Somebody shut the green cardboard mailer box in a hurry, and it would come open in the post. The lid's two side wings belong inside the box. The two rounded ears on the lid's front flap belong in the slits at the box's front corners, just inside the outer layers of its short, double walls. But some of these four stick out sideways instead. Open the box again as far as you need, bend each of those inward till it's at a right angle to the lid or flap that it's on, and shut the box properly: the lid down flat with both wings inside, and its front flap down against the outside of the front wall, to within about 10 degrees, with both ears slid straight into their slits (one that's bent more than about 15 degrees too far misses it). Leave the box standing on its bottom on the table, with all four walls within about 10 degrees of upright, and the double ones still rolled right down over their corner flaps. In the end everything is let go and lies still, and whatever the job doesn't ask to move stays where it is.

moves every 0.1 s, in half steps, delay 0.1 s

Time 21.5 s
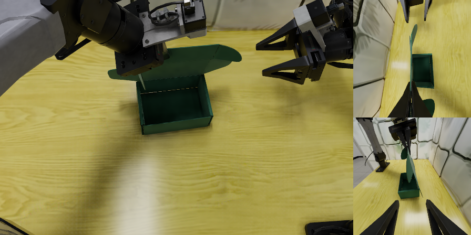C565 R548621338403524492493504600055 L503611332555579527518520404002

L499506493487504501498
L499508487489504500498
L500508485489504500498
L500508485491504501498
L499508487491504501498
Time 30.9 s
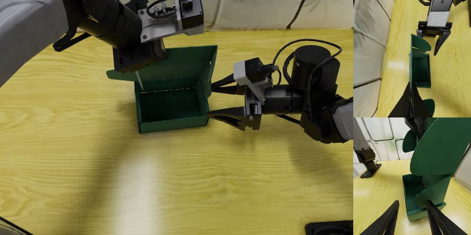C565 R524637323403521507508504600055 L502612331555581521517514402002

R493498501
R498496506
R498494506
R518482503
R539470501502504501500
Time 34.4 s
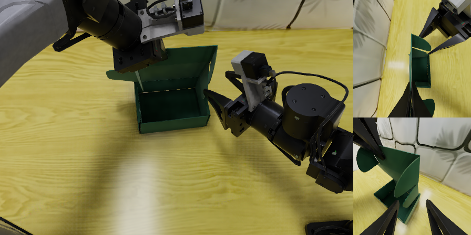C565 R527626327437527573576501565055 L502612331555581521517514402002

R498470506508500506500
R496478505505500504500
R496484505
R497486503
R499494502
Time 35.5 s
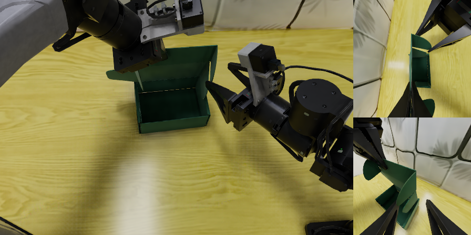C565 R528620328436521574576502565055 L502612331555581521517514402002

R510514496
R507526494494498493500
R503530493494498493500
R503530493495498491500
R504530491494498493500
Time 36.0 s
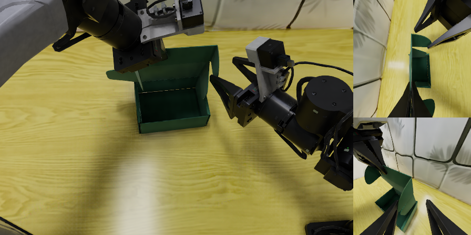C565 R529617329436518574576502565055 L502612331555581521517514402002

R503530493494498493500
R505530493494498493500
R505530493494498493500
R505528493494500493500
R504522495495500496500
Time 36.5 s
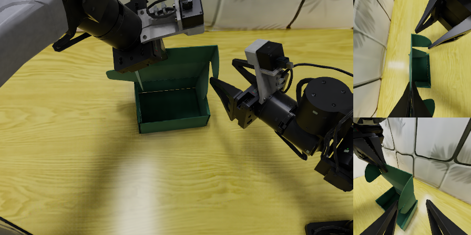C565 R529619328435520574575501566055 L502612331555581521517514402002

R503516499
R501512498
R500508500
R500506500
R500506500
R500506500
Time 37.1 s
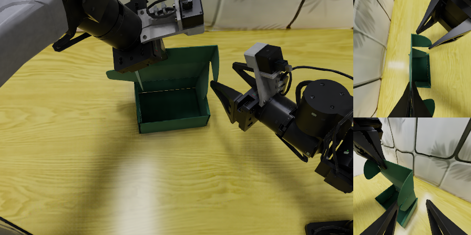C565 R529620328435521573575501566055 L502612331555581521517514402002

R500504500
hold
hold
hold
R500496480498500499516 L499500502500500500540
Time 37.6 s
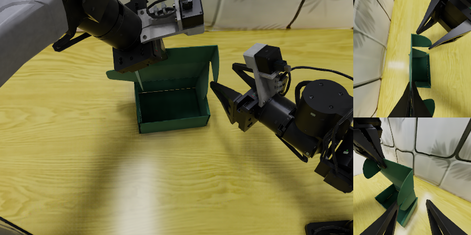C565 R529621328436522573575501566055 L502612331555581521517514402002

R499494461500500500516 L499500502500500500540
R509478463498490490510 L499500502500500500538
R519454475497482486500 L499500502498500499514
R523444492497478481500 L483476499498500499507
R514442497498472480500 L466450499
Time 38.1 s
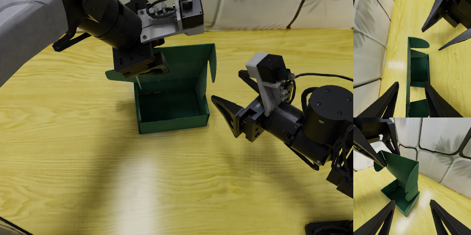C565 R532620323434528570572499569071 L502611331555581521517514402053

R506452492497468477500 L453430498
R510458487494462474500 L434440496498498488500
R513450484495458472500 L424460485496498479500
R508450482498464480500 L441482482496500479500
R493452486499460478500 L443498480495502470500
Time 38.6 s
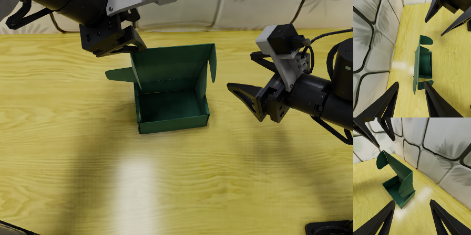C565 R536612326429541558561493579071 L490599334557577527523516404053

R482462492496456474500 L446512484497502460500
R473460508493456471500 L441538497499500452500
R470460514493456469500 L445544512506498448500
R476472501495464476500 L474528515513504458500
R480476500495464476500 L481530520519504456500
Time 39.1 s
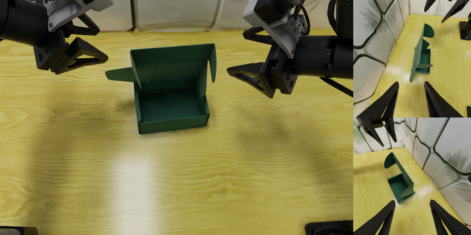C565 R532605330426554540541489591071 L475605332570565528533504406053

R481478503493462475500 L477532523520502452500
R482474506495468481500 L478532517517500459500
R483474504495468481500 L489540515516500461500
R486478496493468480500 L503552512518500462500
R483474504493468480500 L505566509514498461500
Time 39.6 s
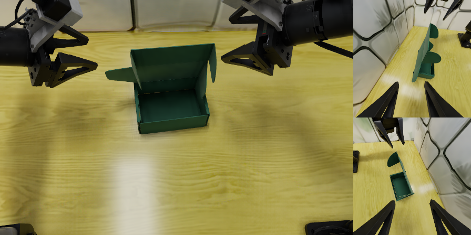C565 R527601335429566525523487597071 L470614333582547533537501407053

R479486498493468480500 L499570513513494460500
R479500489490466476500 L497564518516494457500
R477506484490468478500 L497564518513494458500
R468508482489464476500 L497538516511496470500
R461512479486460470500 L498504514515500480500
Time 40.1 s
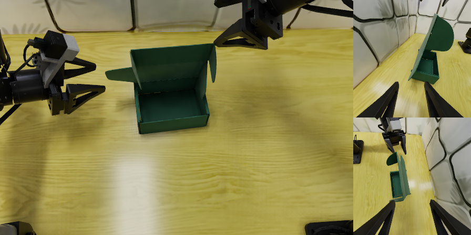C565 R522600340435575513505488599071 L470632332588529538542493410053

R473506478490468476500 L498482514515502489500
R495510472490478483500 L498492504508502490500
R504524465490488487500 L497504497501502492500
R491528475495492491500 L499508493499502493500
R477536484498494495500 L499512493496502494500
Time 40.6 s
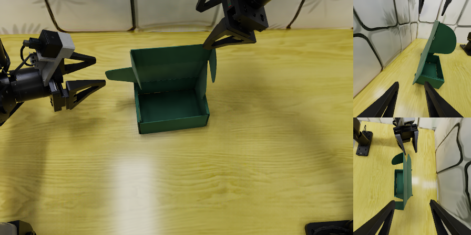C565 R517602339441581500491493599071 L470629335589521541542498409053

R473542487500496496500 L500510494
R472534495 L499506497
R478518501 L499504497
R479510504
R481510503
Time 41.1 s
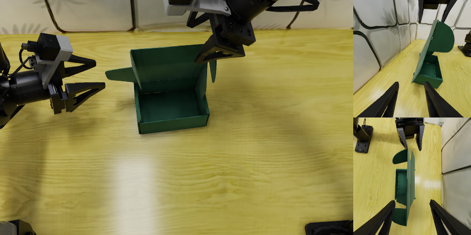C565 R514608337443582498487494599071 L470630334590519540541496409053

R482516501
R481518499
R481518499
R479520498
R484516497
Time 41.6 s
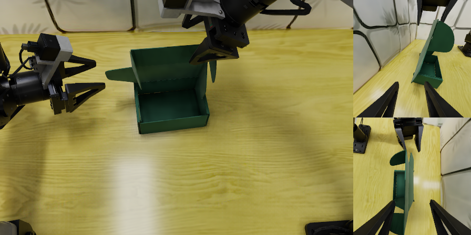C565 R512610338443582499487492599071 L470630334590519540541496409053

R487512499
R490510498
R492512499
R493512497
R493512497
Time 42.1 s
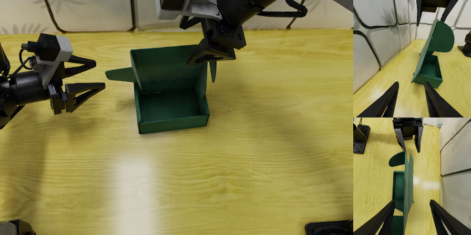C565 R511611338442582500488492599071 L470630334590519540541496409053

R493510497
R494508498
R498504499
hold
hold
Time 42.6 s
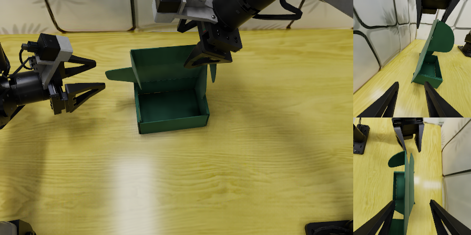C565 R510612337443582499488493599071 L470630334590519540541496409053

hold
R495498487502500501460
R489498476506500500460
R489496476506500500460
R494478484509500504467
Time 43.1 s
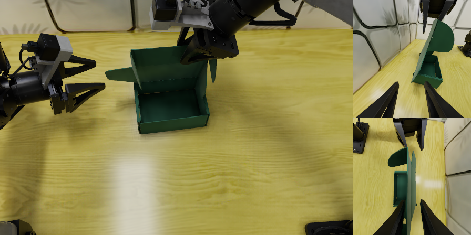C565 R509616335445584497488495599028 L470630334590519540541496409053

R502460501511502509476 L528504495
R507460505510502508495 L559506488
R507464503508502506500 L563502490
R508460501508502508500 L549490488510496502500
R504460500508502508500 L529480482514494502500
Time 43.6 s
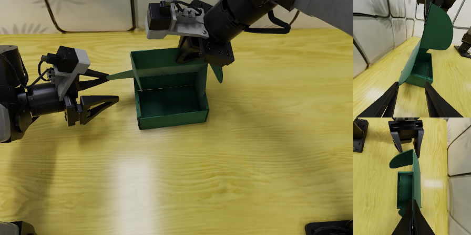C565 R508617334446584498488494599002 L477636329591522536539490409054

R503466499506500507499 L522482468516494503500
R500480500 L524478463517494501500
R499496502 L519474480519496501500
R497502501 L525474491517496501500
R497502501 L530472502517494501500
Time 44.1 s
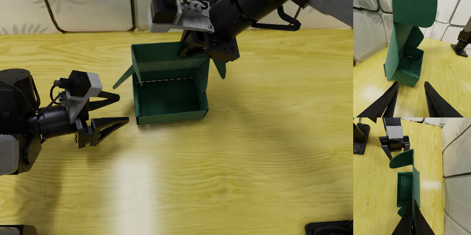C565 R508612333443582501488490599002 L482638320590523536540489409054

R497502501 L534474497517494501500
R497502501 L525472502518494499500
R497502501 L522466516518492499500
R497502501 L519464521519492497500
L522466520518494499500
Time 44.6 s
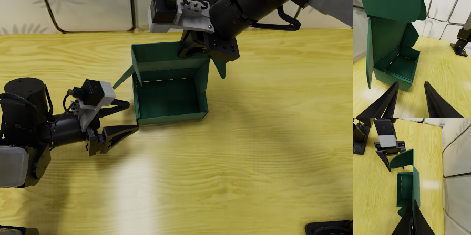C565 R508612333443582501488490599002 L487640317590524536539490409054

L521468517516494498500
L521472517514494497500
L521474517512494497500
R497504501 L516476518512494497500
R499506502 L511478515510494498500
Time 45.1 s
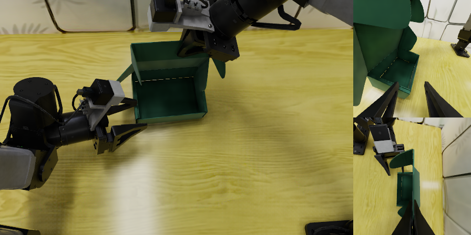C565 R508611334443582501488490599002 L491638317590523536539492408054

R500506500 L506476516512494498500
R500508500 L505476515512494498500
R500508500 L505476515512494497500
R500508500 L505476513510494496500
R500506500 L504476510510496496500
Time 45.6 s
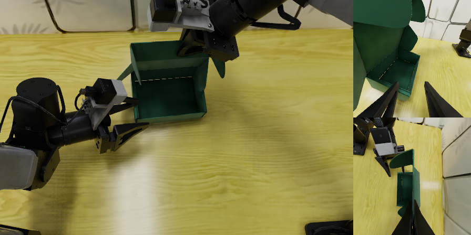C565 R508612334443582501488490599002 L491638318590523538540493409054

L501482507507498499500
L500488504
L500490504
L501492503
L501494503
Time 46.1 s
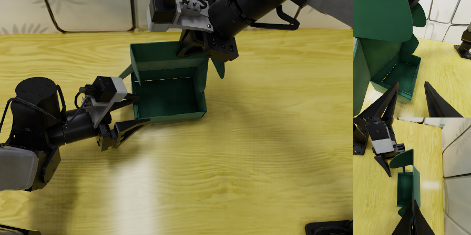C565 R508612334443582501488491599002 L492637319589521540542495409054

L501494503
L502496501
L502496501
hold
hold
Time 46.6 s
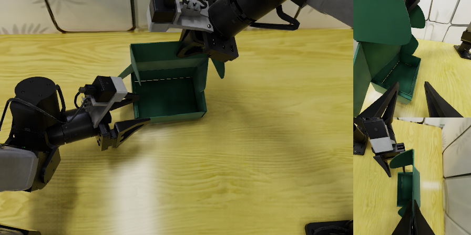C565 R508612334443582501488491599002 L492636319589521540542496409054

hold
hold
L470498498
L440494492
L444496489
R498510504 L439498479498506499500
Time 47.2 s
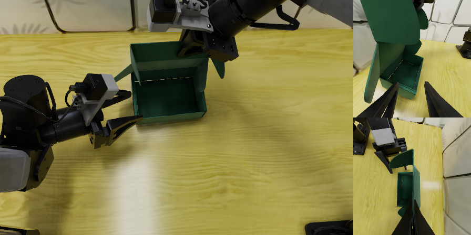C565 R508612334443582501488491599002 L486634320588520544545498411054

R498518506497500497499 L439506470494512498500
R498518506 L449506472494510498500
R495518513497500497499 L454502481494512498500
R496508516497500497499 L466506483493516495500
R495500517 L458504491492514494500
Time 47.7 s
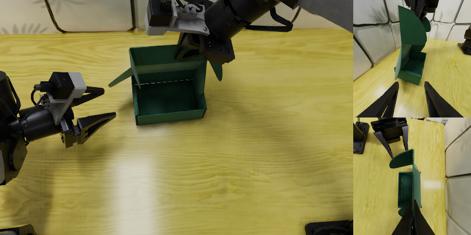C565 R507615335444583499488493599002 L474632320587521545546501411054

R502498512 L474510485490512494500
R506500507 L495518485486512492500
R507500505497500497499 L506520490485510489500
R504500506 L508514501488508488500
R505502504 L506508507491508490500
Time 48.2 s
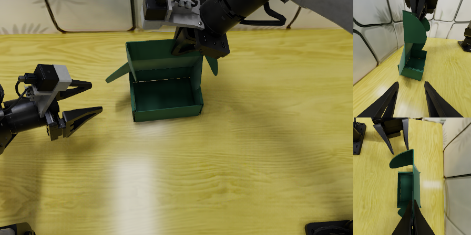C565 R506616338444583499488493599002 L469633323587522544545501410054

R507502503495500496499 L507502509495506491500
R507502503 L508500512495506491500
R506502502 L509500510495506491500
R506502500 L505502513495506491500
R507500499 L505502509495506491500
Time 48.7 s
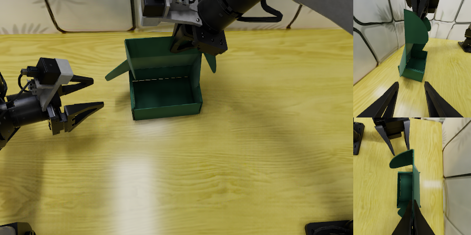C565 R505616339445583499489494599002 L469633326588522543544500410054

R508500497 L504504502494504493500
R508500497 L506504496494504493500
R508500497 L505504493494504493500
R508500497 L505504493494504493500
R505500498 L505506493494504493500
